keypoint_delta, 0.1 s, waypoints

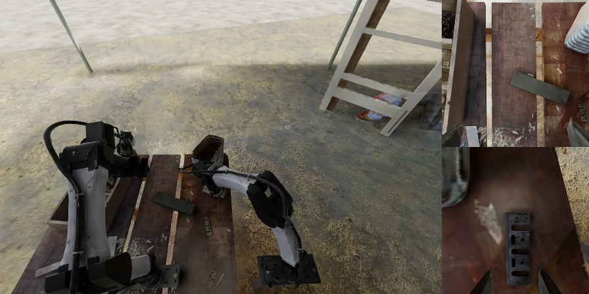R -15 814 416, 8 97 24, 95 0 -31, 40. L -302 537 359, -1 89 45, 100 -1 3, 92. Camera 849, 1 75 66, 100 -1 0

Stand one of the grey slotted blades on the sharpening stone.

R500509499503502497503500496 L500500500
